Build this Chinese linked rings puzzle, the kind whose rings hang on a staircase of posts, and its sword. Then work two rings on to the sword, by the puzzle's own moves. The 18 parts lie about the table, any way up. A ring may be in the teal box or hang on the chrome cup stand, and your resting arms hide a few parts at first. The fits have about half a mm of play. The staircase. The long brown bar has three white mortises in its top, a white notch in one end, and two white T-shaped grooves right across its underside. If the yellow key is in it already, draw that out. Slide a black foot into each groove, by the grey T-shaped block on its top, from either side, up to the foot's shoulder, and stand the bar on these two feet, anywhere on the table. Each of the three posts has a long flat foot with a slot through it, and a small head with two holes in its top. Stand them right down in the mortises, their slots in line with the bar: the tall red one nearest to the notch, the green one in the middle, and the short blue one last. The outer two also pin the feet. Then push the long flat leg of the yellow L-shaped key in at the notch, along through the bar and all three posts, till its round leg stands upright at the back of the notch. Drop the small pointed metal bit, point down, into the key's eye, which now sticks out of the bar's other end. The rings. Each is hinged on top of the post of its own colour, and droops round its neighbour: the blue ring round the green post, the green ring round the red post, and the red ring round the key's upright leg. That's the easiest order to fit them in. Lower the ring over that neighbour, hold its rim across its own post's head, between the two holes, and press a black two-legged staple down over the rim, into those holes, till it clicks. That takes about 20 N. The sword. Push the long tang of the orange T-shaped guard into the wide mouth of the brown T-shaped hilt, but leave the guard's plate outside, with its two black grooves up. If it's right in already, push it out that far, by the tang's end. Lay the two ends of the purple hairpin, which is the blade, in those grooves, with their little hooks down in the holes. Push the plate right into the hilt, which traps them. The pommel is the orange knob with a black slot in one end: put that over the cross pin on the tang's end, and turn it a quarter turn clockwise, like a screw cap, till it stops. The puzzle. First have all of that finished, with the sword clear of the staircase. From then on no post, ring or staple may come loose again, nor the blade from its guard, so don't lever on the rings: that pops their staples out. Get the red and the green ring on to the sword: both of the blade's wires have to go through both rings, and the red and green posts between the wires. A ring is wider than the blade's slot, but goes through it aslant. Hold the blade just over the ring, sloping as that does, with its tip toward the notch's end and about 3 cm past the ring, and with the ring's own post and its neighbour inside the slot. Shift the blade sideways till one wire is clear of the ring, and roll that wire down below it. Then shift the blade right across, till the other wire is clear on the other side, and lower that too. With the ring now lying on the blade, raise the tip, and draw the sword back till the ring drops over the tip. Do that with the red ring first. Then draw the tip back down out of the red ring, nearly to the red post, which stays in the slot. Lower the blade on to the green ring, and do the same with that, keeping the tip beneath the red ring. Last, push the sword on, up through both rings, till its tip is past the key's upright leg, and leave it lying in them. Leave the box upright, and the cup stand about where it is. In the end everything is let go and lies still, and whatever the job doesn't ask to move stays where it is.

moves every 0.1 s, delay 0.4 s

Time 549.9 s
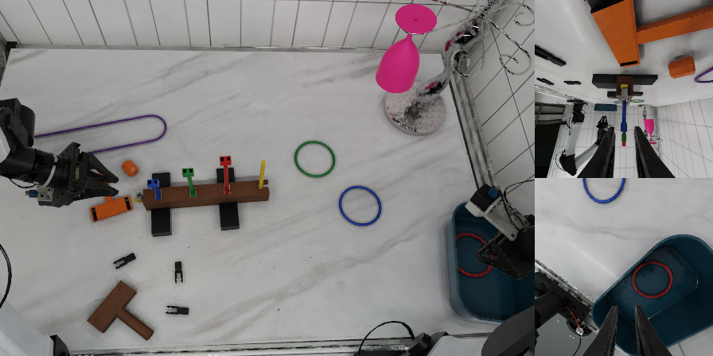C565 R612685298476596512578512562022 L443689326574567506490502599023

R503504502503490502500
R503505503503491503500
R503505503503492503500
R503505504504492502500
R502502504504494502500
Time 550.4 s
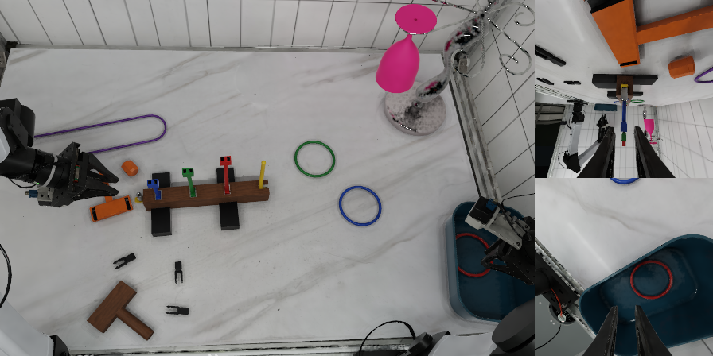C565 R615687296474596507563512577022 L443689326574567506490502599023

R501500505504496502500
R499500505503498503500
R498499505503499503500
R498499505503499503500
R498499505503499503500
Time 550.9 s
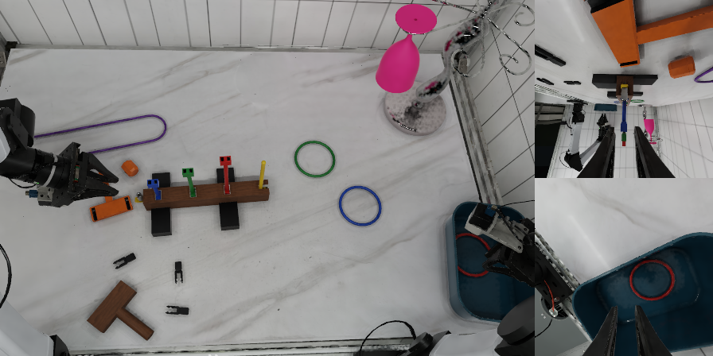C565 R617689296474596505556512582022 L443689326574567506490502599023

R498499505503500503500
R498498505503500502500
R499497505503500501500
R499497504
R500498502
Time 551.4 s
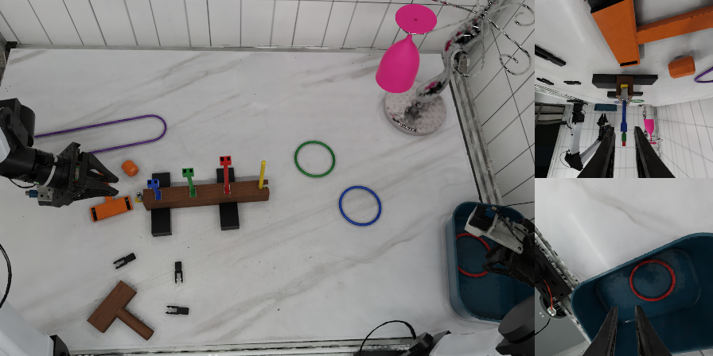C565 R617690296473596504555512583022 L443689326574567506490502599023

hold
hold
hold
R500508500
R500517500
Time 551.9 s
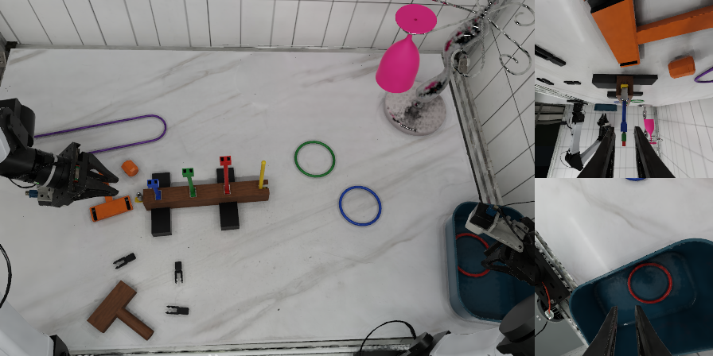C565 R616689297471596507555511583022 L443689326574567506490502599023

R500526499
R498531498
R500533499
R501532500
R501523500
R501521500
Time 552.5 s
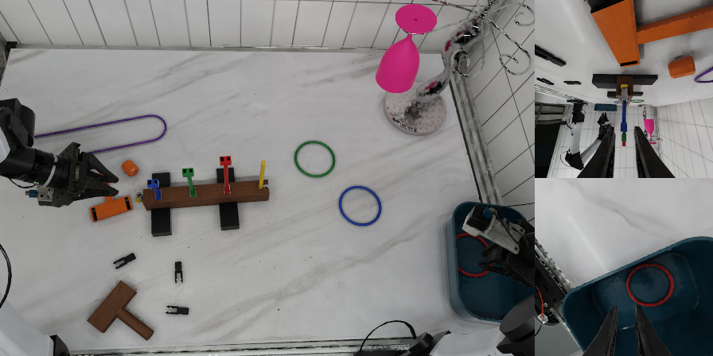C565 R616693297471596507555510583022 L443689326574567506490502599023

R501519499
R499520498
R499519497
R499517498
R499515498
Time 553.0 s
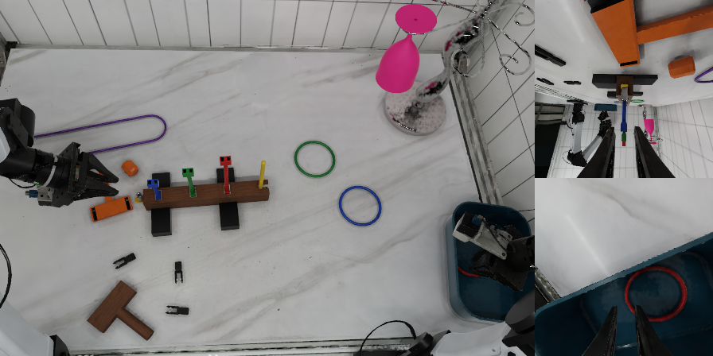C565 R617702297472596508555510583022 L443689326574567506490502599023

R498514497
R497514496
R497515496
R496512496
R497509496
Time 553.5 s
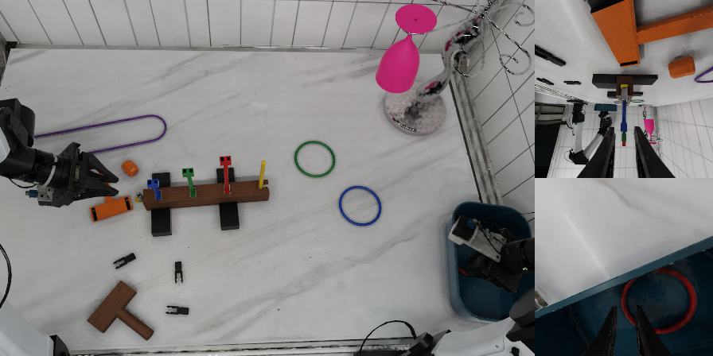C565 R617707298472596508555509583022 L443689326574567506490502599023

R497507496
R496506496
R496506495
R495506495498501502500
R496505496
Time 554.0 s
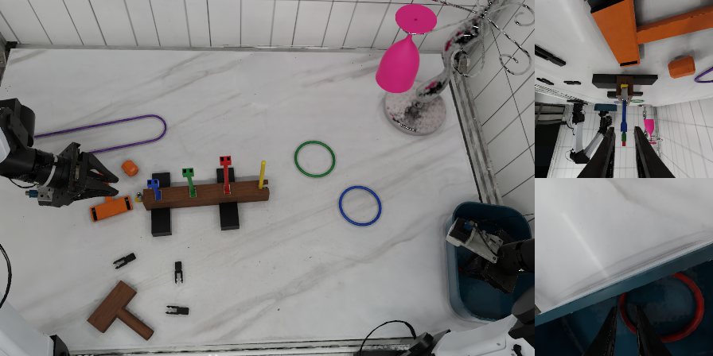C565 R617709298473596508555509583022 L443689326574567506490502599023

R498503497
hold
hold
hold
R500500500499500500477
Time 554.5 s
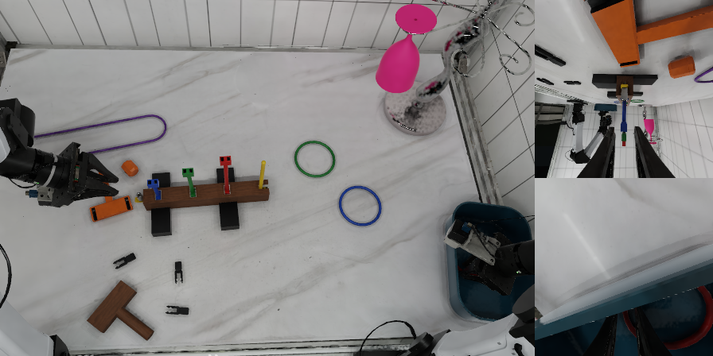C565 R616711297471596507555510583022 L443689326574567506490502599023

R500500500499500500477
R500500500499500500491
R500500500499500500495
R500500500499500500495
R500500500500500500495
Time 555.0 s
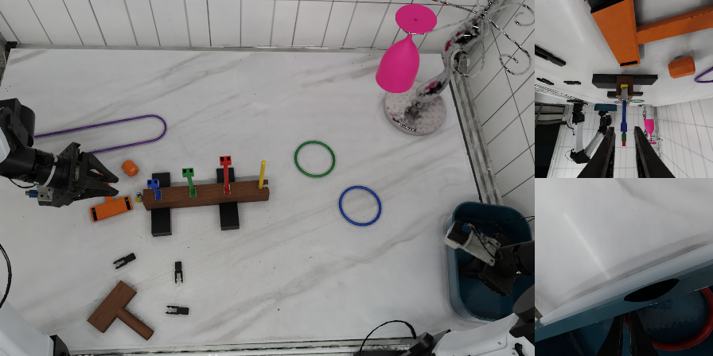C565 R616711297471596507555510583007 L443689326574567506490502599023

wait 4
R501494500
R502488501
R503481501
R504476501
R502469500
R501463499
R500457499
R499454498
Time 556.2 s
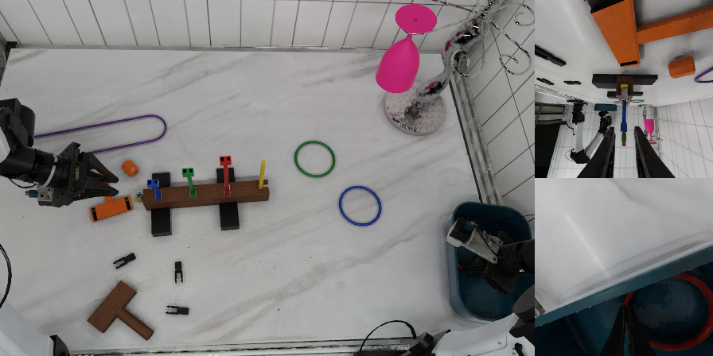C565 R617709297471595507555511583005 L443689326574567506490502599023

R501453499
R502453501502500497495
R504465501502500497495
R506477502503500496495
R507486502504500495495
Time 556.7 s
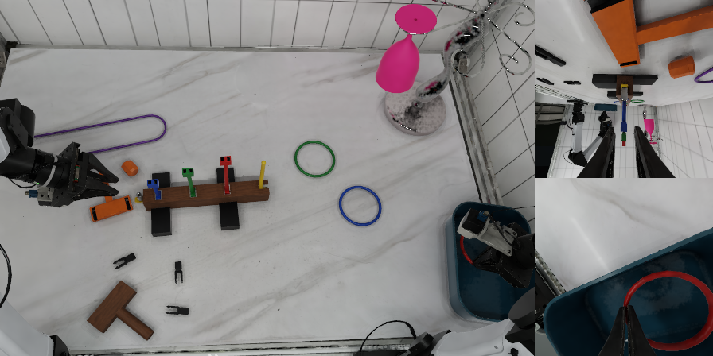C565 R617697297469595505555514583005 L443689326574567506490502599023

R508490503504500495495
R508490503504500495495
R508490503504500495495
R508491504505500495495
R507493504504500495495
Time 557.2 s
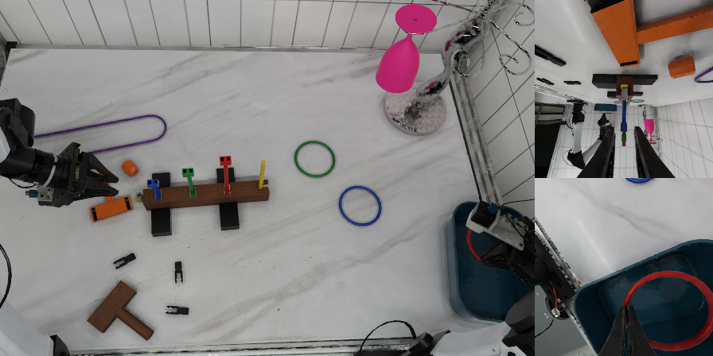C565 R616690297467594503554517582005 L443689326574567506490502599023

R506497503503500497495
R504500502
R503502502
R503502502
R493493510501495499495
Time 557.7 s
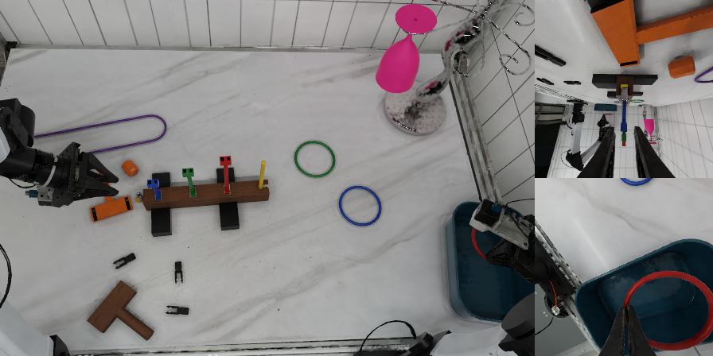C565 R617687297470595505555513583005 L443689326574567506490502599023

R484483519501490499495
R472482526501485499495
R459486525498482502495
R451495515494483505495
R449498510493485505495
R448502508492485505495
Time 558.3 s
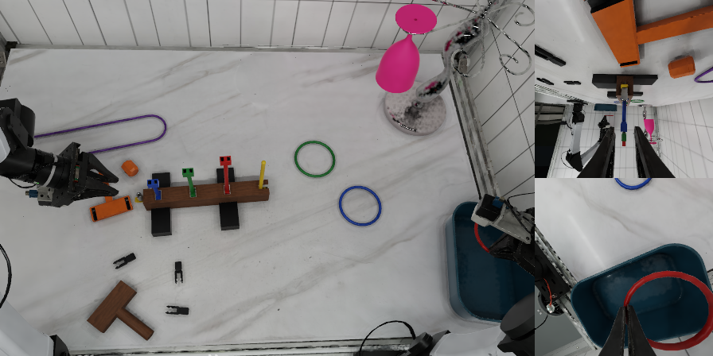C565 R617684302474596508551507586005 L443689326574567506490502599023

R449504506492485505495
R449506503492485504495
R449509501492485504495
R449511500492485504495
R449515498492485503495
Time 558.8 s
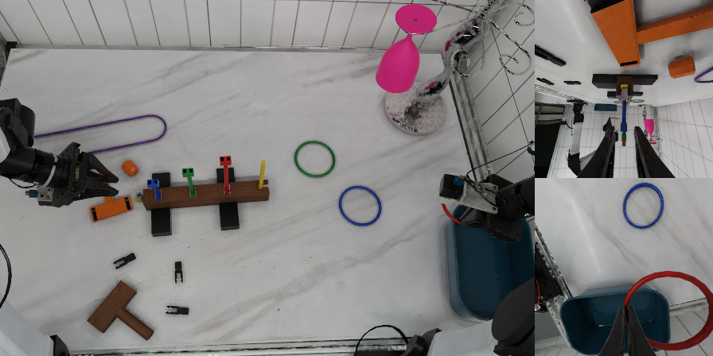C565 R602680313475597504527503596005 L443689326574567506490502599023

R449518495491485503495
R448521492491485503495
R463519489491491503495
R464520486491491502495
R460522484491490502495
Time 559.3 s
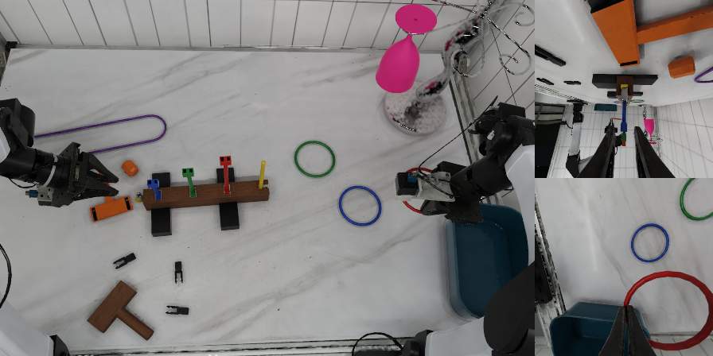C565 R585681318475597498504503600005 L443689326574567506490502599023

R452525482491486502495
R461522482491489501495
R465523481491490501495
R464525479491490501495
R458530475491488501495
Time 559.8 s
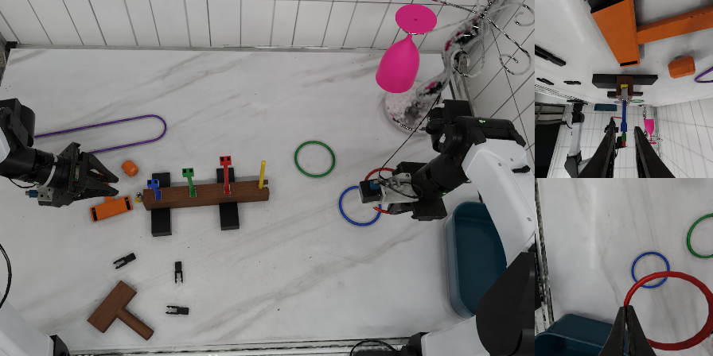C565 R570685318476597494486503599005 L443689326574567506490502599023

R466526476491490500495
R470528476492491500495
R473531477492492500495
R473535475491492500495
R476531475491493499495
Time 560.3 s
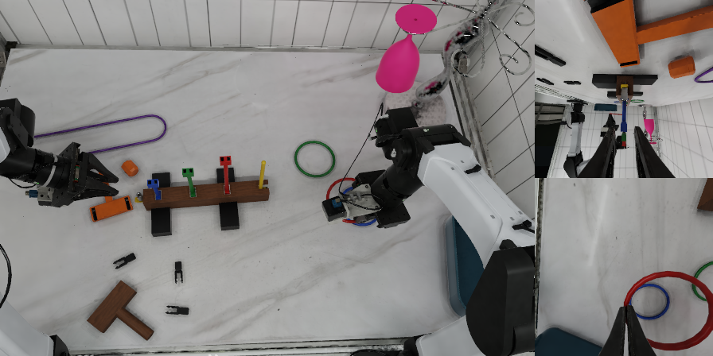C565 R556691315478597489469504595005 L443689326574567506490502599023

R484528479492496500495
R490526481493498500495
R493527481492499499495
R493526480492499499495
R493523480492498499495
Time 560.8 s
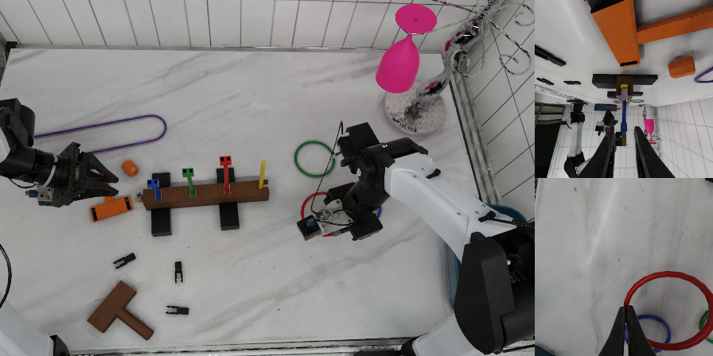C565 R547700312479597485458505591005 L443689326574567506490502599023

R494520480492499499495
R495517480491499499495
R496518479491499499495
R497519478491499499495
R498519477491499499495
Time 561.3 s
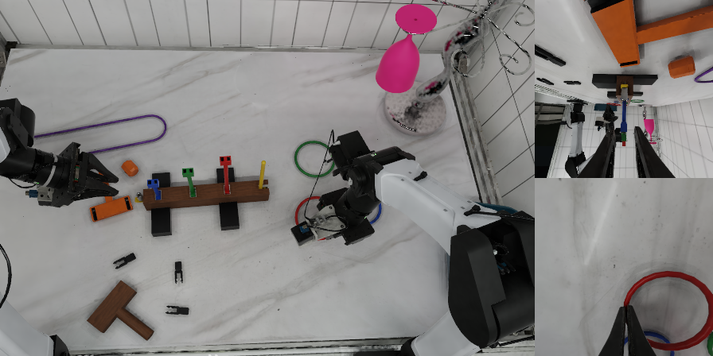C565 R545706312479597486457503590005 L443689326574567506490502599023

R498516477490499499495
R497513478491499499495
R497511477491499499495
R498510477491499499495
R498510476490499499495
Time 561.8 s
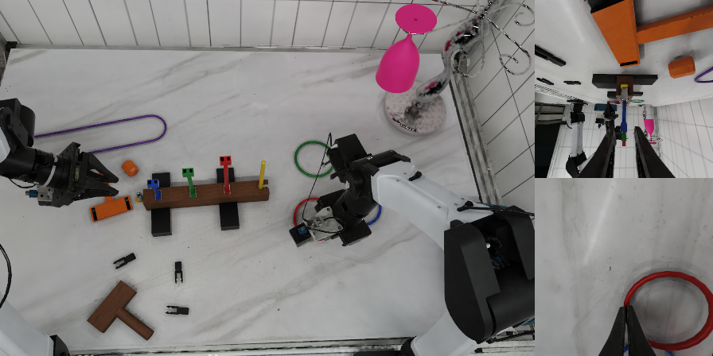C565 R545709313479597487457503590005 L443689326574567506490502599023

R498510476490499499495
R498508479491499498495
R500505484493500499495
R501501491496501499495
R502501495
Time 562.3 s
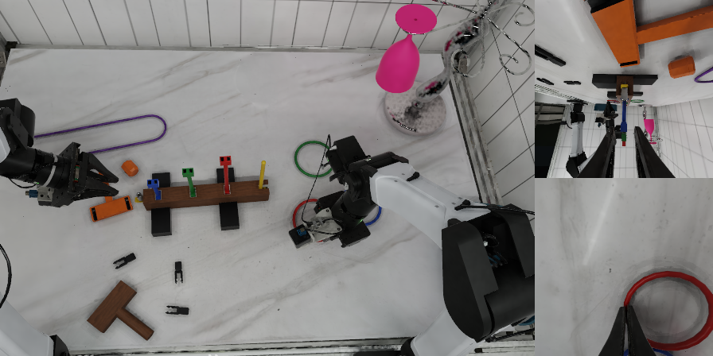C565 R545710312479597485456504590005 L443689326574567506490502599023

R502500497
R501500498
hold
hold
hold
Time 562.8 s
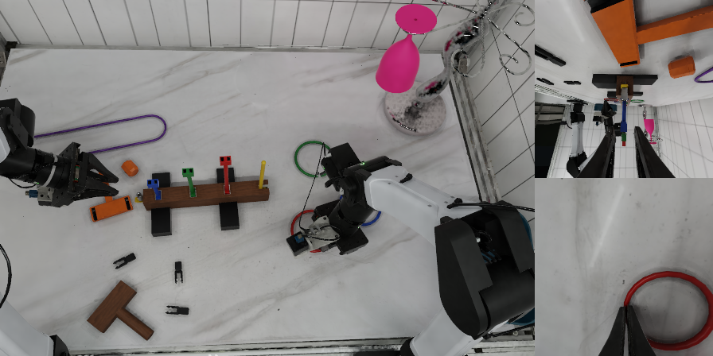C565 R544712308480596479456510589005 L443689326574567506490502599023

R501500500500499499518
R501500500500499499518
R501501500500499500514
hold
R501501502
R500500502
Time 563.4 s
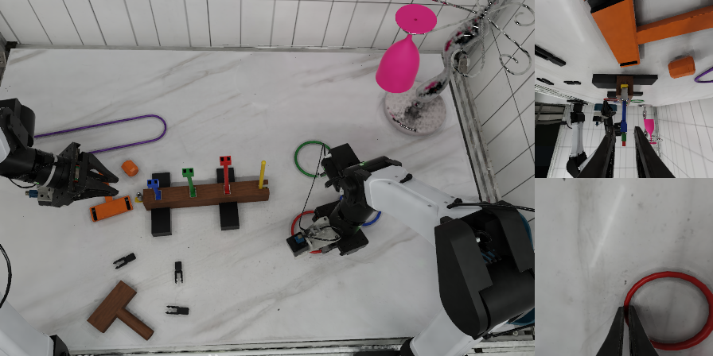C565 R544711307480596478457511589015 L443689326574567506490502599023

R500500503
R500500503
R502492504
R503483505
R504474506
R504467508
R503461507502503500500
R500457505502505500500
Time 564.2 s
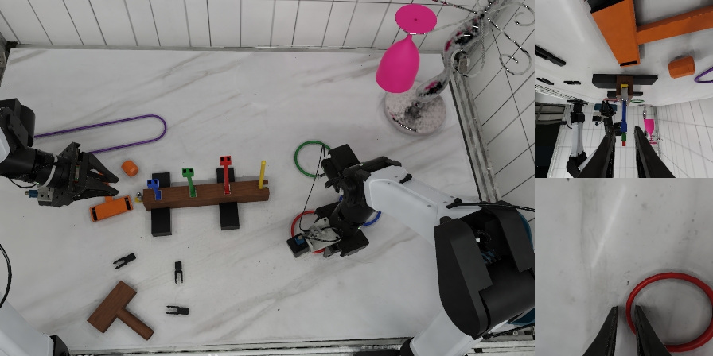C565 R544711306480595477456512589022 L443689326574567506490502599023

R488466500503513499500
R478477495502521499500
R470487491502527499500
R465492491502530499500
R463493495503533500500
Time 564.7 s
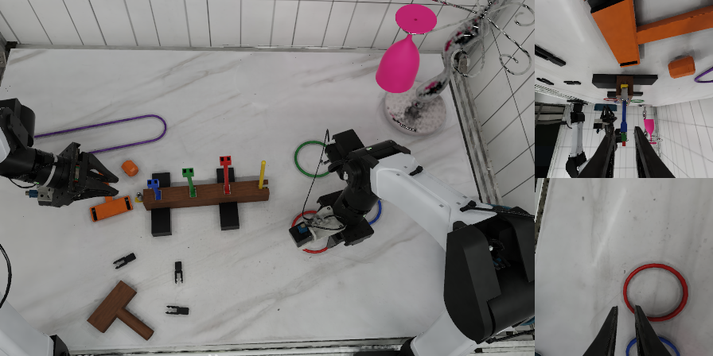C565 R544702309480595478457511590022 L443689326574567506490502599023

R462492500505534501500
R462492502506535501500
R462492503506535502500
R461492504506536502500
R461492504506536502500
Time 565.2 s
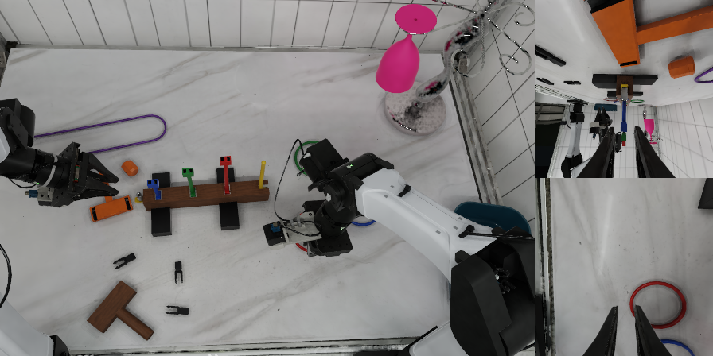C565 R534699303480596483482513598022 L443689326574567506490502599023

R460491505507536503500
R460491505507536503500
R459491506507536503505
R458491507507536503505
R456491509507536504500
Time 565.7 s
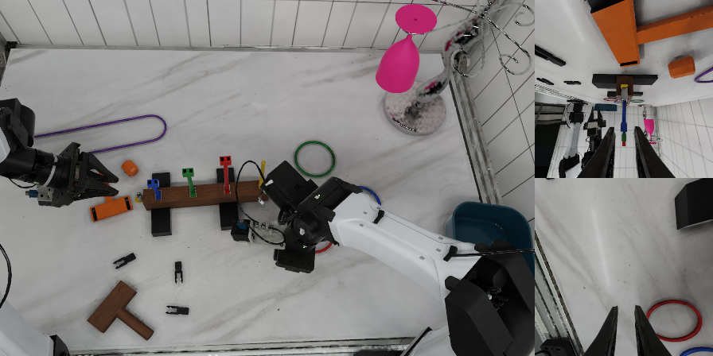C565 R521700298480598493518511598022 L443689326574567506490502599023

R456491509507536504500
R456490508507536504500
R455490507507536504500
R457491506507535504500
R460492504506535504500
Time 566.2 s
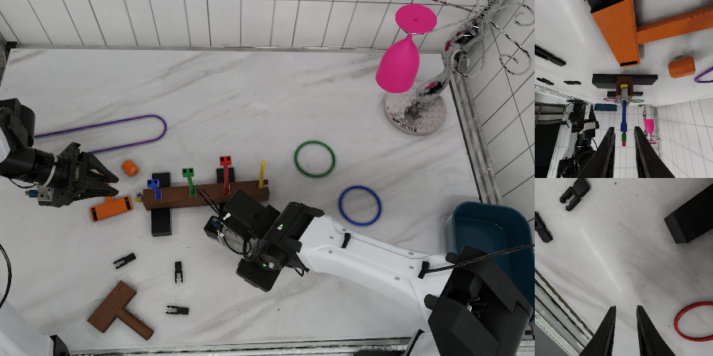C565 R508701294484599503551505586026 L443689326574567506490502599023

R462492503506535503500
R462492502506535503500
R473491504506527503500
R477492504505525503500
R480492505505524502500
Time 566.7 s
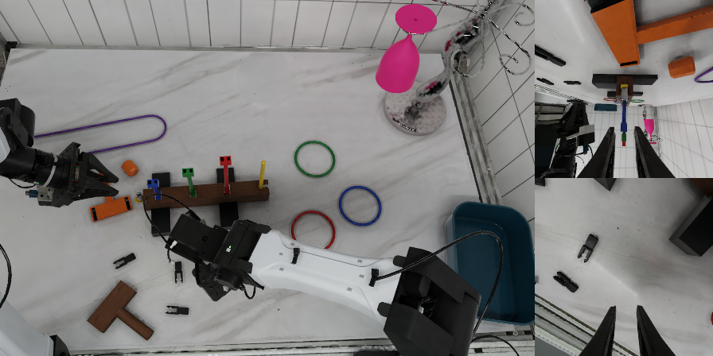C565 R492701291488598513578501562026 L443689326574567506490502599023

R477492505505523502500
R481493504505517502500
R486493503505515502500
R489493504505513502500
R486493505505512502500
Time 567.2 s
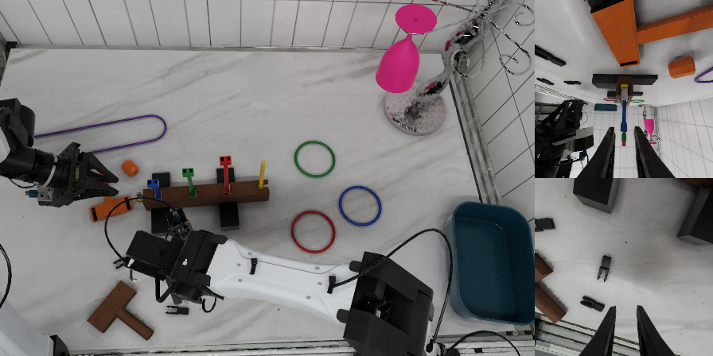C565 R482701289494598518593499537026 L443689326574567506490502599023

R485493504505511502500
R485494504505511502500
R487494504505511502500
R487494503505510502500
R490494504505508502500
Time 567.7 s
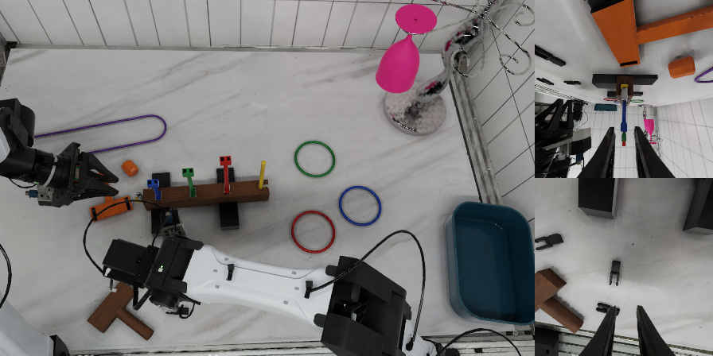C565 R477701288498598520597497523026 L443689326574567506490502599023

R493493505505506503500
R495493506504504503500
R495493507504503503500
R494493507504503503500
R494493507504503503500
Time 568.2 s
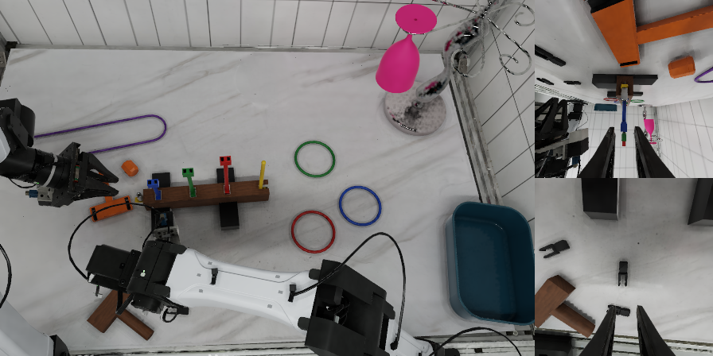C565 R474701287500598521599497515026 L443689326574567506490502599023

R494493506504502503500
R495495505503501502500
R496497503
R496498501
R498499500
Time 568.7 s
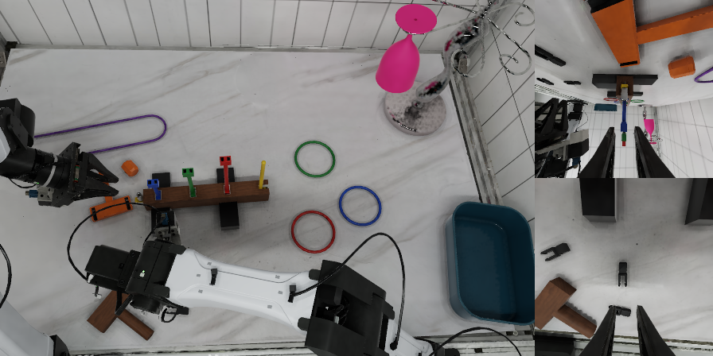C565 R473700287500597523599497512026 L443689326574567506490502599023

hold
hold
hold
hold
R500510500
